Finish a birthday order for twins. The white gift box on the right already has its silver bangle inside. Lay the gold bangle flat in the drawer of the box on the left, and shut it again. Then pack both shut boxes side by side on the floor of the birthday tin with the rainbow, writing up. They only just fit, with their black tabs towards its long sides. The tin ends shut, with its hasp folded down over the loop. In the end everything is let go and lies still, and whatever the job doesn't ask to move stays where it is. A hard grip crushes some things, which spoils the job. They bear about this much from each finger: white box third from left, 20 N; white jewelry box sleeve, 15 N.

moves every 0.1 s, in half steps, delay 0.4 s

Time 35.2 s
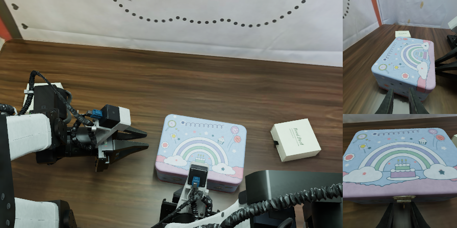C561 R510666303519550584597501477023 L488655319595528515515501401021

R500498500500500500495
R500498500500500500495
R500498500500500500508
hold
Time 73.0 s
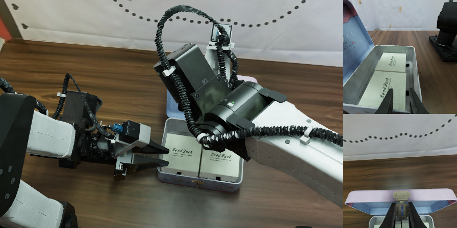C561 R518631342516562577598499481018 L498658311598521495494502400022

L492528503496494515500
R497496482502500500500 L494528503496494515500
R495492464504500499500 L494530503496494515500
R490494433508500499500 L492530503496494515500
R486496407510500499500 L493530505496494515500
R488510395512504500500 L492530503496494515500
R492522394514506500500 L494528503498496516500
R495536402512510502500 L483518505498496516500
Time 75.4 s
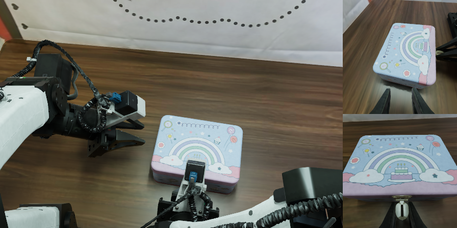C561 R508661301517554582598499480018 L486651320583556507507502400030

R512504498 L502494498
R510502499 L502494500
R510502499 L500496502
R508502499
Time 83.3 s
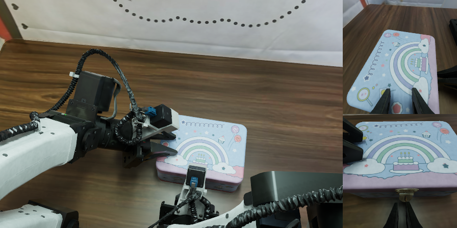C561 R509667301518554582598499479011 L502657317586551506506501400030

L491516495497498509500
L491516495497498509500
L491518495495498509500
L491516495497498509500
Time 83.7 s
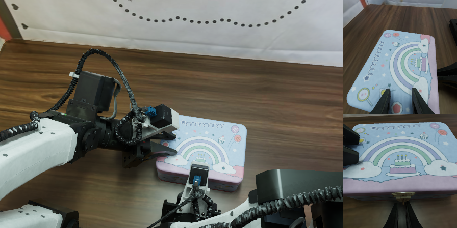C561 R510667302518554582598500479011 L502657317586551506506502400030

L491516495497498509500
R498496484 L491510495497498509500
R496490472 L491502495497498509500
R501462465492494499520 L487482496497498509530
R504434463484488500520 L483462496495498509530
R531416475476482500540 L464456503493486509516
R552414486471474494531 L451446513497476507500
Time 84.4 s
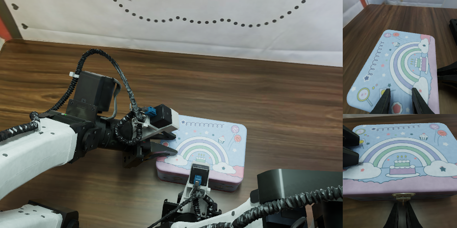C561 R510667302517553583598501479011 L502657317586551506506502400030

R587430503469468484517 L431444527499464506500
R618452515469464472500 L420444530499458506500
R630466519469460466500 L414446531497454507500
R619468514468450464500 L413446529497456507500
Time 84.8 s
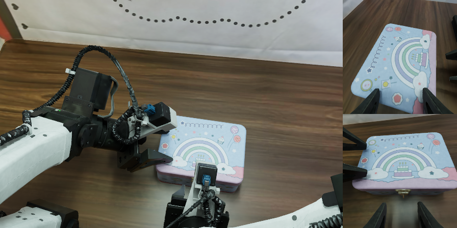C561 R510656298506558581599509486052 L497656317581558509512499401059

R605472510467442467500 L425448524499462506500
R586470507463430469500 L437450522499468504500
R552460506469426484500 L458456515502480502500
R522442511480422501500 L473458510504488499500
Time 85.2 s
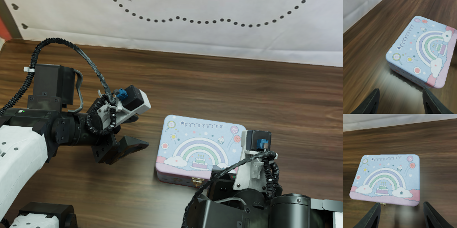C561 R528642303497564576599514492060 L483651323571564529538499408059

R488440514495424509500 L489462508508496497500
R460448518506428511500 L499460506510502497500
R440462519510434513500 L503460508512504496500
R438470518512448512500 L503458510514504496500
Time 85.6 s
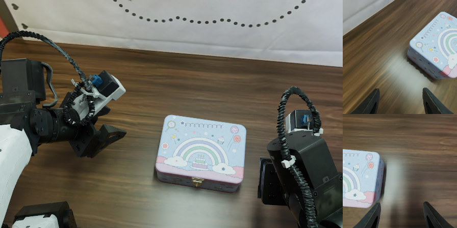C561 R549643304508579561600496492060 L473649327561569540556498417059

R456468517512468512500 L506458511516504496500
R467468519512480512500 L506458511516504496500
R472468518512486512500 L505464509513504494500
R476472518510490511500 L507476505507504495500
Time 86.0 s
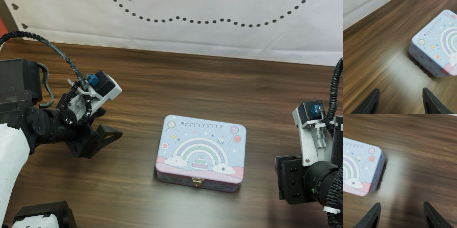C561 R551640304496582557599496513060 L471649326559570539558496419059

R482478515507492509500 L508488499503504493500
R488486512507496507500 L508494499501504496500
R494490511507498503500 L506496499
R497494509
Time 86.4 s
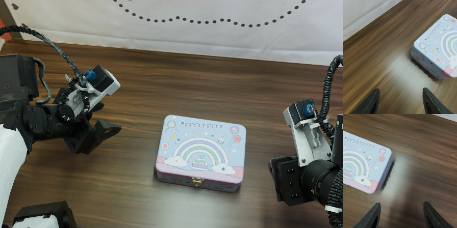C561 R548639304490581558598497521060 L471645328559568543558501419059

R501496506
hold
hold
hold
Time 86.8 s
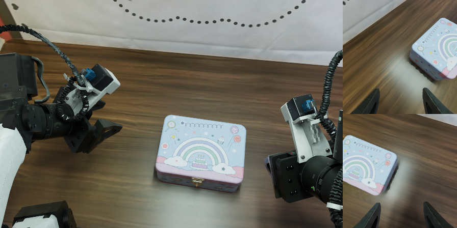C561 R546637305486579560597500524060 L472644328561567543557500418059

hold
hold
hold
hold
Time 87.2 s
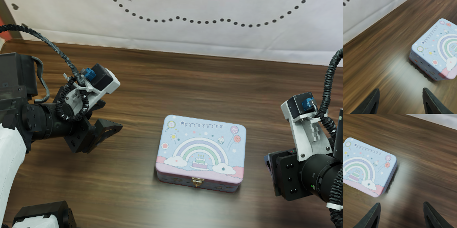C561 R546636306485578561597499524060 L472644328562566543557500418059

hold
hold
hold
hold
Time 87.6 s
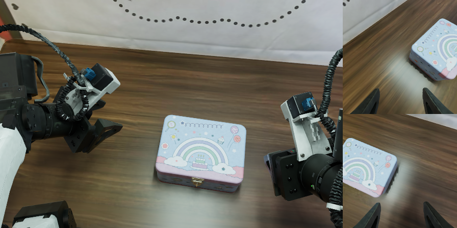C561 R545636306485578561597500524060 L472644328561566543557500418059

hold
hold
hold
hold
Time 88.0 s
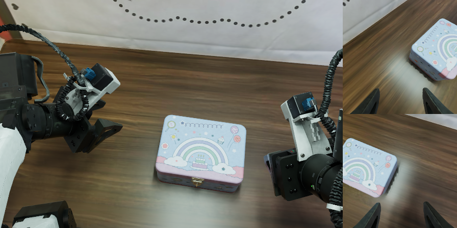C561 R545636306485578561597500524060 L472644328562566543557500418059

hold
hold
hold
hold
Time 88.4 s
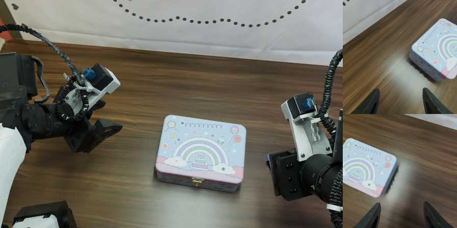C561 R546636306485578561597500524060 L472644328562566543557500418059

done
